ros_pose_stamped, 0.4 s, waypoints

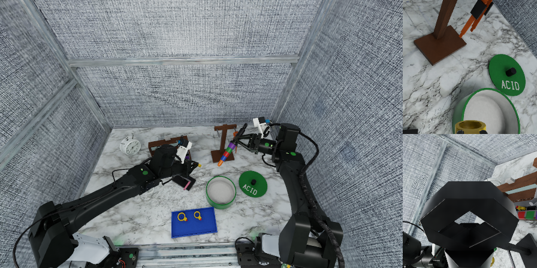R 357 -220 322, 44 89 -13, 36 -30 -88, 20. L 308 -40 223, 47 -69 -54, -56 -71 42, 12. Camera -61 -66 846, 66 -1 -76, -3 -100 -1
right_pose: {position: {x: 0.3575, y: -0.2199, z: 0.3224}, orientation: {x: -0.751, y: -0.004, z: -0.297, w: 0.590}}
right_gripper: {position: 0.0199}
left_pose: {position: {x: 0.3080, y: -0.0402, z: 0.2232}, orientation: {x: 0.856, y: -0.196, z: 0.351, w: 0.325}}
left_gripper: {position: 0.0123}

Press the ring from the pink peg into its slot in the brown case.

right_pose: {position: {x: 0.3591, y: -0.2214, z: 0.3184}, orientation: {x: -0.754, y: 0.002, z: -0.301, w: 0.585}}
right_gripper: {position: 0.0000}
left_pose: {position: {x: 0.3910, y: 0.0629, z: 0.1858}, orientation: {x: 0.931, y: -0.007, z: 0.336, w: 0.140}}
left_gripper: {position: 0.0000}
